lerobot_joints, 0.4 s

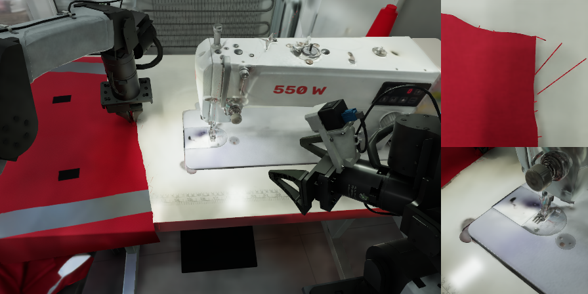R joints 4 15 12 -23 -31 -14, 201 -207 140, 72 58 -38, 62 -78 -1, 92. L joints -30 148 132 -69 -3 -33, 454 63 16, 11 0 -99, 5 -100 0, 9. Camera -81 -14 530, 63 -16 -76, -18 -98 6
{"right_j1.pos": 4.3, "right_j2.pos": 15.4, "right_j3.pos": 12.3, "right_j4.pos": -23.4, "right_j5.pos": -31.3, "right_j6.pos": -14.2, "right_grip.pos": 100, "left_j1.pos": -29.7, "left_j2.pos": 147.7, "left_j3.pos": 132.3, "left_j4.pos": -69.4, "left_j5.pos": -3.2, "left_j6.pos": -32.6, "left_grip.pos": 9}

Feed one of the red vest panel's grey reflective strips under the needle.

{"right_j1.pos": 4.3, "right_j2.pos": 15.4, "right_j3.pos": 12.3, "right_j4.pos": -23.4, "right_j5.pos": -31.3, "right_j6.pos": -14.2, "right_grip.pos": 100, "left_j1.pos": -29.6, "left_j2.pos": 146.7, "left_j3.pos": 129.1, "left_j4.pos": -68.1, "left_j5.pos": -2.8, "left_j6.pos": -32.0, "left_grip.pos": 0}
